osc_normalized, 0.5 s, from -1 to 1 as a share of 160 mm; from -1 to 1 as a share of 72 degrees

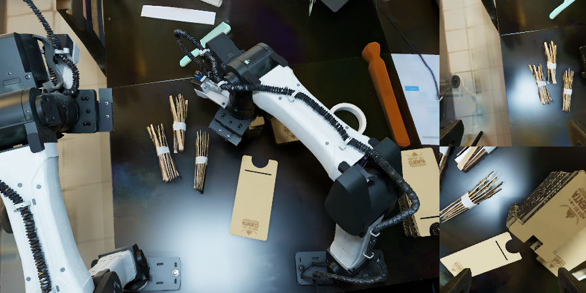R 305 -8 159, 7 5 -100, 81 -59 3, 83. L 271 272 319, 47 -1 -88, -2 -100 0, 94. Camera -17 43 918, 33 -1 -94, -4 -100 0

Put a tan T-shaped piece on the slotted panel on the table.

[0.292, -0.043, -0.114, 0.036, -0.003, -0.444, -0.76, 0.000, 0.000, 0.000, 0.000, 0.000, 0.000, -1.00]
